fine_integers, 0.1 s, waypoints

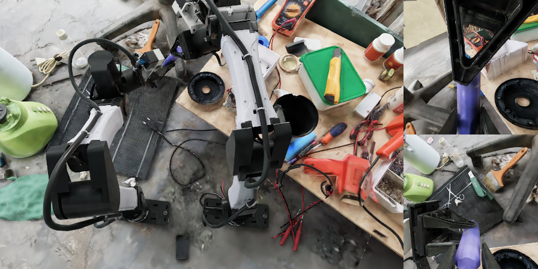R 393 28 268, 24 69 -68, 63 -65 -43, 27. L 389 58 222, 59 -80 -12, -78 -53 -34, 24. Camera -43 -43 842, 33 0 -94, 3 -100 1
39333,2776,26753,-23054,-7102,-6225,2686,38856,5818,22157,16866,-12548,17829,2374

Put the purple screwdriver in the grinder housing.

39332,2776,26753,-23092,-7106,-6200,1232,38830,5734,22104,16818,-12549,17804,1290
